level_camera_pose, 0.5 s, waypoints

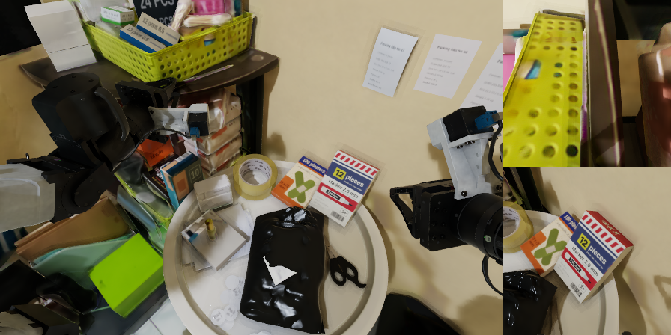R 223 299 227, -15 58 80, 98 0 19, 44. L -148 260 436, 35 2 94, -1 100 -2, 28. Camera 534, 0 73 68, 100 1 0
R556575307485558580598500519044 L463565359535502594499600498028

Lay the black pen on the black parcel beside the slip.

L464565359536502593499600498021
